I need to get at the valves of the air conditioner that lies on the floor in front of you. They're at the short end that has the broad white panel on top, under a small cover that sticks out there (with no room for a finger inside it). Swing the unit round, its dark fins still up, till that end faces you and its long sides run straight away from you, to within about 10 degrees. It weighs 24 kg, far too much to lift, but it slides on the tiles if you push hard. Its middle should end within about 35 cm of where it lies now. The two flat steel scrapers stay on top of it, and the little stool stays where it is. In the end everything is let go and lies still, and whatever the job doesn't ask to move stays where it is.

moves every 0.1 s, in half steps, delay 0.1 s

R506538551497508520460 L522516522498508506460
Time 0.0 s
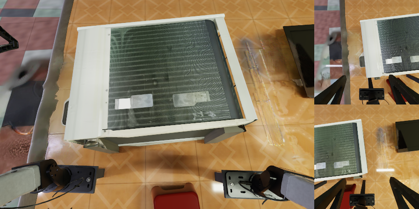C569 R586563303502586551600499497092 L410566308503588547600498498092

R511578601493514542460 L545532543495516510460
R515618627488522561460 L566548557493520514460
R511636623483524573460 L570554555493518516460
R508628605487528575460 L577550548495518518460
R507624595490530578478 L579548542499516520477
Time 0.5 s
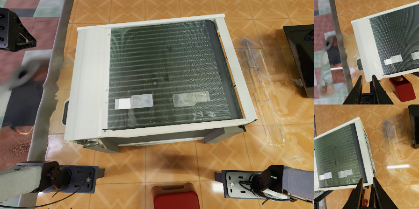C569 R592583325486587546596524485012 L423574317504590543598503483013

R506630577488530579500 L586548536501516520500
R507634565486530581500 L588550530500516522500
R508636549486532581500 L593550523502516522500
R507634539486532583500 L595552517505516520500
R505632520486532583500 L600552507509516521500
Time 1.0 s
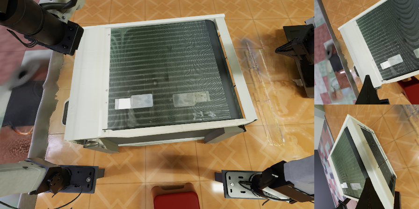C569 R597615340458578545571560464000 L444585323501591542593515465000

R503628512486532585500 L600550501509516521500
R494576502489522563500 L603550489511516521500
R490524501495514542500 L603550485513516519500
R489482507505506520500 L602550473515518517500
R495476512507502513500 L603550467517518517500
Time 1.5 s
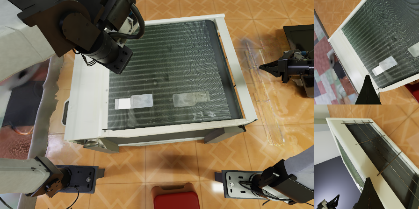C569 R598637341439564547538576447000 L468596320499589546582527450000

R498482506505502508500 L599550457519518517500
R500484506506502506500 L600550451519518515500
R500484506506500506500 L593548441521518514500
R500484504506500506500 L591546436523518512500
R500486506506500504500 L586544426525518512500
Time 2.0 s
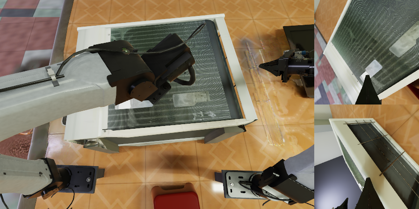C569 R598636342438562548536577447000 L492608308502584555569539438000

R500486504506500504500 L582544422525518510500
R500486504506500504500 L574544413525520508500
R500486504506500504500 L571542409528520504500
R500486504506500504500 L561540402528520502500
R500486504506500504500 L558540398528520502500
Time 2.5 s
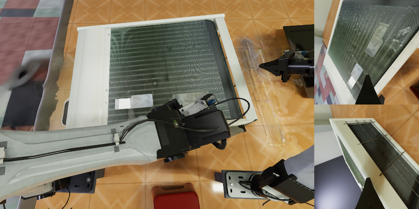C569 R598636342438562548536577448000 L510618287510576564553550432000

R500488504 L548538393528522498500
R502490504 L542538389530522496500
R504492502 L530534386531522494500
R504494502 L525534383529522492500
R504494502 L511518429523512494500
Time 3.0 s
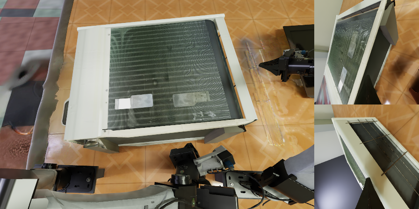C569 R597635342436560549535579449000 L520628261525566571538560430000

R504494502 L504504474516502495500
R504494502 L502492506511496493500
R504494502 L501492510508496495500
R504494502 L501494508506496496500
R504494502 L501494508506496496500
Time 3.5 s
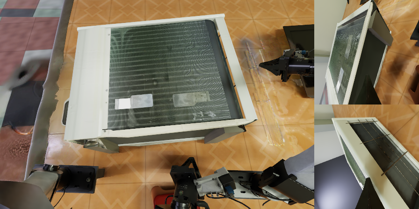C569 R597635342436560549534579449000 L521630253530562573535563431000

R502496502 L501494508506496496500
R502496502 L501494508506496496500
R502496502 L501494508506496496500
R502496502 L501494508506498496500
R502496502 L502494506506498496500
R502496502 L502494506506498496500
R502496502 L502494506506498496500
R502496502 L501494508506498496500
R497518516 L513514517506498498500
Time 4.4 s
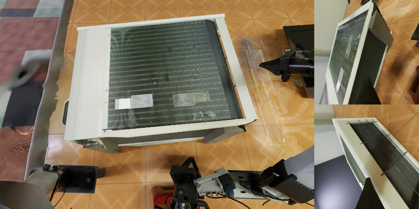C569 R598635342436560549534579449000 L521630254530561573536564432000

R494542532 L522534524506498498500
R484580551 L535568539506498500500
R475616562492500505500 L541588547506498504500
R463618564490500505500 L545596549506500506500
R462604559490500503500 L553594548506500506500
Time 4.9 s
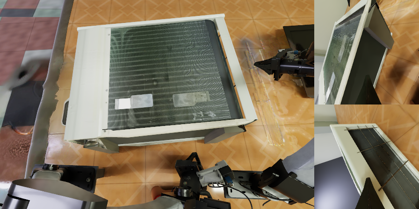C569 R598646350438558552535580452000 L526643259530560574539563433000

R462578551490502501500 L555580542
R463562545492502499500 L551572542
R459548533492502499500 L535556543
R458542523492502499500 L525544542
R463536515492502499500 L517528539
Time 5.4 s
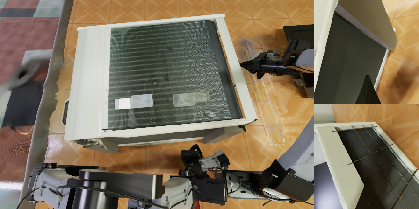C569 R591657359437558552534581452000 L532661267529560575538564434000

R465536510490502499500 L515518537
R466538500488502501500 L512510533
R464540493488500499500 L508508531
R465540487488500499500 L504508528
R467540484488500499500 L502508526
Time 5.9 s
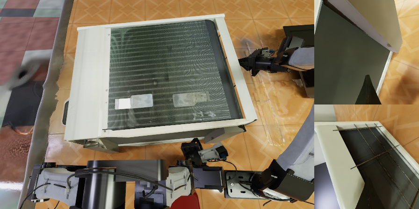C569 R587657363437557553534581453000 L534663274530559575539564434000

R473538484488500499500 L498510522
R481532487490500499500 L497510520
R485530489490500499500 L495512514
R485530487490500499500 L495512510
R485530489492500499500 L496512506
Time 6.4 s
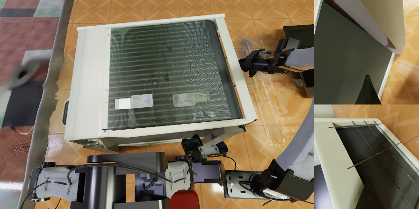C569 R585658362437557552534581452000 L534663277530559575539564434000

R485530489492500499500 L498510506
R485530487492500499500 L496510506
R485530487490500499500 L496510506
R485530487490500499500 L496510506
R485528487490500497500 L498510506
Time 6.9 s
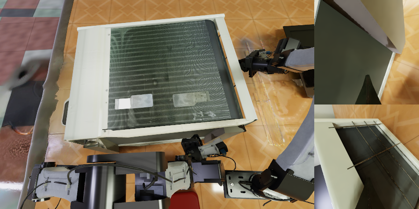C569 R585659362437557552534581452000 L534663277530560575538564433000

R485528487492500497500 L498510506
R485528487492500497500 L498508506
R485526489492500497500 L498506506
R487524491492498497500 L500504504
R487524491492498497500 L498504504
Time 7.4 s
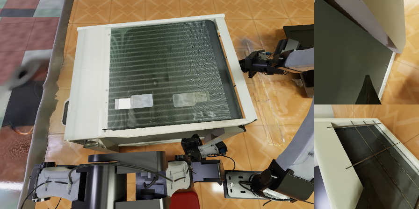C569 R585659361437558552533581451000 L534664277530560575538564434000

R486524493492498497500 L498504502
R486522493494498498500 L498504502
R486522495494498498500 L498504502
R486522495494498498500 L498504502
R486522495494498498500 L498504502
R486522495494498498500 L498504502
R486522495494498498500
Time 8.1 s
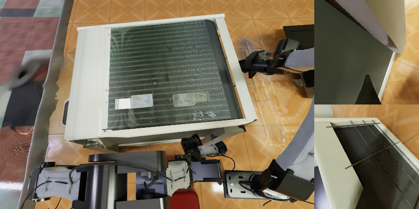C569 R584659361437558552533580451000 L534664278530560575538565434000

R488522495494500498500
R494520494
R498516494
R498514494
R498514494
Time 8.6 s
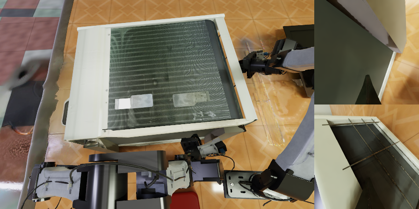C569 R583660361437559551535579450000 L534665278529560575537565434000

R498512494
R498512494
R498512494
R498512494
R498512494
R496512494
R498510494
R498506496
R498506496
R498504498
R498504498
R498504498
R498504498
R498504498
R498502498
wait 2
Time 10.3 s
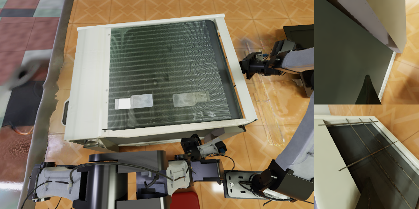C569 R583662361438560550534579449000 L534665278529560575537565434000

hold
R490500497500498502500 L497498508502498500500
R482498499502496504500 L495498516504496500500
R450492494501488512500 L479492541510488503500
R419484490503478520500 L463486562516480505500
R369474478502464532500 L439476594527466508500
R320462467503452546500 L412466630539454511500
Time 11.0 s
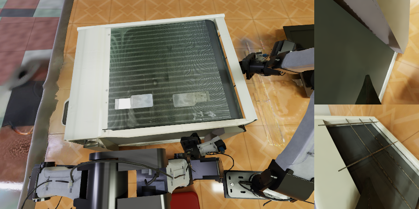C569 R583662361438560551534579449000 L534665279529559575538565434000

R279450454504440558500 L384454660549442516500
R240438437503428570500 L356444688559430520500
R219430425502422578500 L341436701565422523500
R197422418504416585500 L324430716570414525500
R188418411502412588500 L315426721572412527500
R176414404501408592500 L309420727576408528500
R166412402501406596500 L303418732578406528500
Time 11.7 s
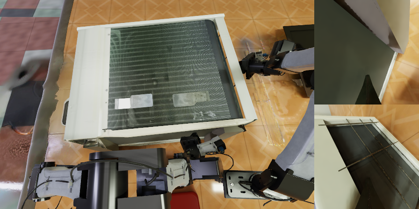C569 R583662361438560551535579450000 L533665279529559575538565434000

R156408399499402598500 L296416740580404530500
R154410399497402600500 L296416740580404530500
R150410400497400600500 L296416742580404530500
R148410402497400600500 L294416744580402530500
R144410406497398600500 L294416746580402530500
R140410408497398600500 L291416750580402530500
R135410411497398600500 L291416752578400530500
R131410413497396600500 L289414755578400530500
R127410417495396600500 L287416757578400530500
R123410418495394600500 L287416759578398530500
R121410422495394600500 L284416763578398530500
R117412424495392600500 L284414765578398530500
R112412428495392600500 L282414767578396530500
R108412429495390600500 L280414771578396530500
R104412433495390600500 L280414773578396530500
R104412433495390600500 L280414773578396530500
R104412433495390600500 L280414773578396530500
R104412433495390600500 L280414773578396530500
R104412433495390600500 L280414773578396530500
R104412431495390600500 L280414773578396530500
R104412433495390600500 L280414773578396530500
R104412433495390600500 L280414773578396530500
R104412433495390600500 L280414773578396530500
R104412433495390600500 L280414773578396530500
R104412433495390600500 L280414773578396530500
R104412433495390600500 L280414773578396530500
R104412433495390600500 L280414773578396530500
R104412433495390600500 L280414773578396530500
R500500500500500500500 L500500500500500500500
hold
R490498493 L495498508
R487498491498494504500 L493498510504494502500
R475496490500492506500 L491496519506492502500
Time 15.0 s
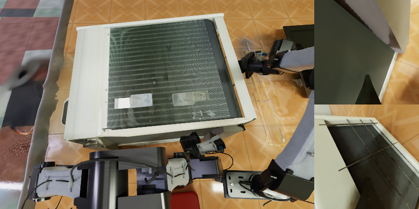C569 R582662362439560551536579450000 L533665280528559576538565435000

R467492490501490508500 L492490527508490501500
R433486485503482516500 L476482552514482503500
R401478481502472524500 L460476575520472503500
R352466467503458538500 L432466611531460508500
R303452456504444550500 L405454648543446511500
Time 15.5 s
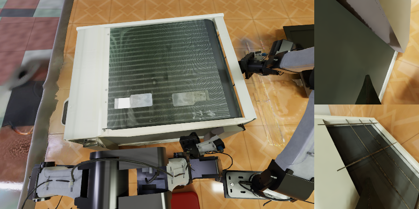C569 R582663362439561551536579450000 L533665280528560575538565435000

R262438439503432564500 L377442674553434514500
R221426422502420576500 L349430700563422519500
R202418410504414583500 L332424712569416521500
R181410399501408590500 L317416725574408523500
R169404392501404594500 L307412733576406526500
R157400385501402600500 L298408738580402526500
R148398382499398602500 L292404746584400528500
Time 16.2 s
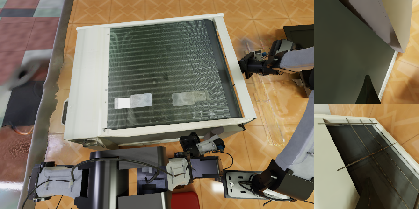C569 R582663362439561551538578451000 L532665280527560575539565435000

R136394381498394606500 L283402753586398530500
R132394383498394606500 L283402755586398530500
R127394385496394606500 L281402759586396530500
R123394388496392606500 L279402761586396530500
R121394390496392606500 L278402763586396530500
R117394394496390606500 L276402766584394530500
R117394394496390606500 L276402766584394530500
R117394394496390606500 L276402766584394530500
R117394394496390606500 L276402766584394530500
R117396394496390606500 L276402766584394530500
R117394394496390606500 L276402766584394530500
R117396394496390606500 L276402766584394530500
R117394394496390606500 L276402766584394530500
R117396394496390606500 L276402766584394530500
R117394394496390606500 L276402766586394530500
R117394394496390606500 L276402766584394530500
R117394394496390606500 L276402766584394530500
R117394394496390606500 L276402766586394530500
R117394394496390606500 L276402766584394530500
R500500500500500500500 L500500500500500500500
hold
R490498493 L495498508
R485498491498494504500 L491498509504494502500
R475494492500492506500 L493494520506492502500
R464488493501490508500 L494486528508490503500
R432476491505480516500 L478478555514480503500
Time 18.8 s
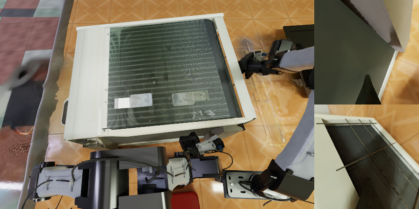C569 R582663362439562550538578450000 L532666280526561575539565434000

R400466491506472523500 L464470580522472504500
R347448481509456537500 L437456618536458505500
R297430473512442549500 L406444656547444509500
R254412460516428559500 L376432684557432514500
R213394447519416572500 L346418711569420517500
R192384435518408580500 L331410724575412519500
R169374424518402588500 L312402737581406522500
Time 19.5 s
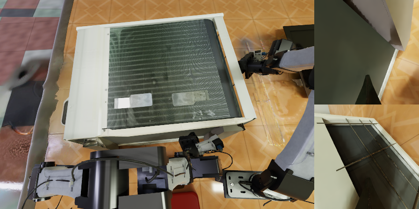C569 R582663362440562550539578451000 L531666280525561575538565434000

R157368415515398593500 L304398742584404524500
R146362406515394599500 L295392748588402526500
R136360401513390603500 L289390753590400529500
R127356397512386605500 L283386759592396529500
R127356397512386607500 L283386759592398529500
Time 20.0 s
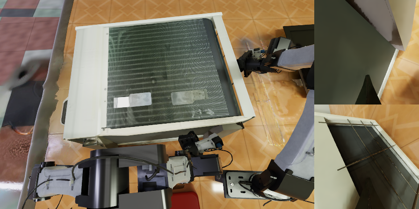C569 R581662364441563551542578453000 L531666281523561575539565435000

R127356397512386607500 L283386759592398529500
R127356397512386607500 L283386759592398529500
R127356397512386607500 L283386759592398529500
R127356397512386607500 L283386759592398529500
R127356397512386607500 L283386759592398529500
R127356397512386607500 L283386759592398529500
R127356397512386607500 L283386759592398529500
R127356397512386607500 L283386759592398529500
R127356397512386607500 L283386759592398529500
R127356397512386607500 L283386759592398529500
R127356397512386607500 L283386759592398529500
R127356397512386607500 L283386759592398529500
R500500500500500500500 L500500500500500500500
hold
R490498493 L495498508
R487498491500494504500 L491498509504494502500
R477492490497494510500 L497490520506492502500
R465490489495492518500 L504478528508490501500
R433478487498482524500 L490470553516482501500
R401466487502474530500 L474462578522474502500
R347450479505458542500 L445450616536460503500
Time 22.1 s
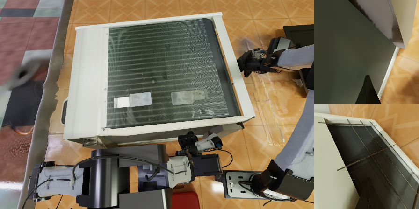C569 R581663364441563551542578453000 L530667281521563575537566435000

R296432469508442555500 L417436654548446507500
R253414456511428567500 L386424682559434510500
R210396441512416579500 L360410710571424513500
R188384429512408585500 L341402723577418518500
R165374417511400593500 L322394738583410522500
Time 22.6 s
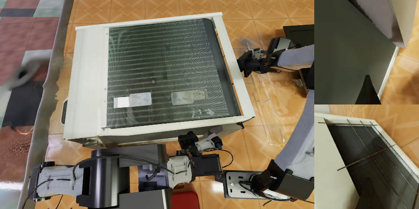C569 R581663364441563551542578453000 L530667281520563575537566435000

R152368410511394597500 L316388743587408520500
R140362402511390601500 L307384749591404523500
R131360397508386605500 L299380754592402525500
R121356392508382609500 L293378760594400525500
R121356390508382609500 L293378758594400525500
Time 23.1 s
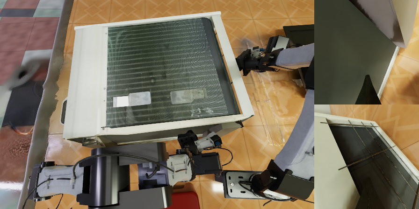C569 R580662365442563552544577454000 L529667282519563575537566435000

R121356390508382609500 L293378758594400525500
R121358390508382609500 L293378758594400525500
R121356390508382609500 L293378758594400525500
R121356390508382609500 L293378758594400525500
R121356390508382609500 L293378758594400525500
R121356390508382609500 L293378758594400525500
R121356390508382609500 L293378758594400525500
R121356390508382609500 L293378758594400525500
R121358390508382609500 L293378758594400525500
R121358390508382609500 L293378758594400525500
R121356390508382609500 L293378758594400525500
R121356390508382609500 L293378758594400525500
R500500500500500500500 L500500500500500500500
hold
R492498493 L495498508
R487498491500494504500 L493498510504494502500
R477494490497494510500 L501486520506496498500
R467492488495492518500 L514472529509498493500
R433482487496482524500 L496464554516490495500
R401472485500474530500 L472462576524480502500
R351454477505458542500 L438452612534464506500
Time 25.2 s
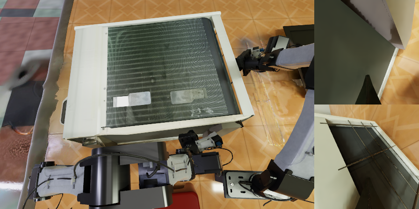C569 R580662365442563552543577454000 L530667282521563575537566435000

R300436469508442553500 L409438648545450509500
R257420452509428565500 L381426676555438514500
R214402439511416575500 L353414702567428519500
R192392429512408583500 L336406715573420521500
R171382418512400589500 L317398727578414524500
R158376411511396593500 L310392735582412524500
R146370404513392597500 L302388740584408526500
R126368407511386601500 L293384752586404526500
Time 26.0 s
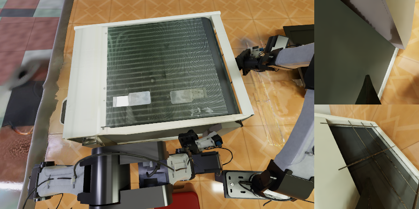C569 R580662366443563552544577454000 L530667283521563575537566435000

R108364407509380603500 L282382765588400528500
R108364407508380605500 L284382763588400528500
R108364407508380605500 L284382763588400528500
R108364405508380605500 L284382763588400528500
R108364407508380605500 L284382763588400528500
R108364405508380605500 L284382763588400528500
R108364407508380605500 L284382763588400528500
R108364407508380605500 L284382763588400528500
R108364407508380605500 L284382763588400528500
R108364407508380605500 L284382763588400528500
R108364405508380605500 L284382763588400528500
R108364405508380605500 L284382763588400528500
R108364405508380605500 L284382763588400528500
R108364405508380605500 L284382763588400528500
R500500500500500500500 L500500500500500500500
hold
R492498493 L496498506
R486498493500494504500 L493498510504494502500
R476494492497494510500 L497486520506496498500
R469490492497492518500 L504470528509498493500
R438476496500484522500 L486460555518488495500
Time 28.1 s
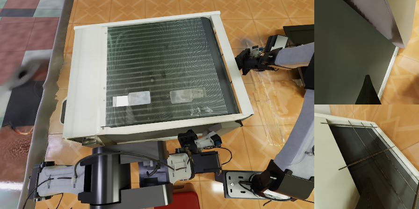C569 R580662366443564552544577454000 L530668283521563575537566435000

R410460497506474529500 L464452582524478502500
R362434496513458537500 L433434619538460505500
R314408494521444548500 L402418659550444508500
R274384488526430556500 L372400687561430510500
R235362479529416566500 L342384715573418515500
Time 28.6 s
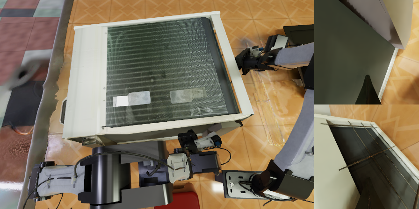C569 R580662367443563553544577454000 L530668283522562575536566435000

R214350465529408572500 L323374728581410518500
R193342454530400578500 L304364742589402520500
R182340439528396582500 L295356750593398521500
R170332434530392586500 L285350757597394523500
R158326433530388588500 L276346762599390523500
R146322432532384591500 L268342770600388525500
R144320434532384591500 L266342772600386525500
R140320436530382590500 L266342774600386525500
R136320437530382590500 L263342776600386525500
R136320437530382590500 L263342776600386525500
R136320437530382590500 L263342776600386525500
R136320437530382590500 L263342776600386525500
R133320439530382590500 L261342777600386525500
R133320439530382590500 L261342777600386525500
R133320439530382590500 L261342777600386525500
R133320439530382590500 L261342777600386525500
R133320439530382590500 L261342777600386525500
R133320439530382590500 L261342777600386525500
R133320439530382590500 L261342777600386525500
R134320437530382590500 L261342777600386525500
R134320437530382590500 L261342777600386525500
R134320437530382590500 L261342777600386525500
R134320437530382590500 L261342777600386525500
R134320437530382590500 L261342777600386525500
R134320437530382590500 L261342777600386525500
R134320437530382590500 L261342777600386525500
R500500500500500500500 L500500500500500500500
hold
R492498495 L497498508
R488496495502494504500 L495496510504494502500
R479500484499492510500 L499482520506492502500
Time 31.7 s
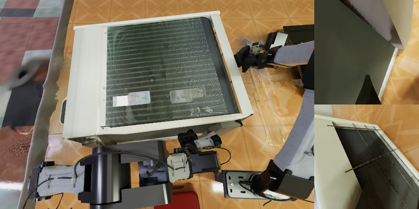C569 R579660369444563554546578456000 L530668283522562575536566434000

R472504472497492516500 L506462531508490501500
R442490474501482520500 L494450556516480497500
R413474478504474526500 L480442583526472496500
R365442484511458535500 L451424623540458499500
R317416483517442545500 L420408661554444502500
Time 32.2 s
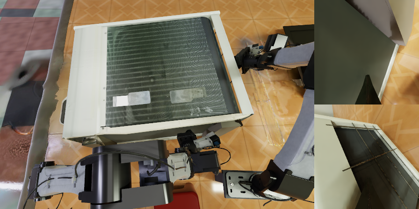C569 R579661368444562554545578457000 L528669283519564575533567434000

R275392474522428554500 L390390689566432505500
R236368467528416562500 L360374716578420510500
R214354459529408568500 L341364731585412512500
R193344446529398574500 L324354744591404517500
R182338439529394576500 L313348751595402517500
